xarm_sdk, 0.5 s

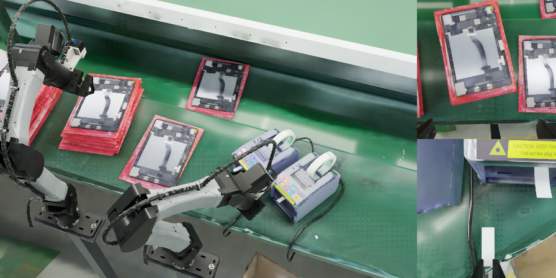R 188 -340 95, 38 -21 -90, -51 -86 -2, 10. L 281 232 308, 46 0 -89, -2 -100 -1, 93. Camera -379 -421 1203, 55 21 -81, 33 -94 -1
right.set_servo_cartesian([188.2, -339.6, 95.2, -178.9, -25.8, -31.4])
right.set_gripper_position(87)
left.set_servo_cartesian([280.6, 231.9, 308.1, -179.5, -27.5, -1.5])
left.set_gripper_position(850)

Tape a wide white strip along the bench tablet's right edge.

right.set_servo_cartesian([190.4, -265.5, 95.9, -179.2, -28.9, -27.2])
right.set_gripper_position(61)
left.set_servo_cartesian([280.5, 231.9, 308.2, -179.5, -27.5, -1.5])
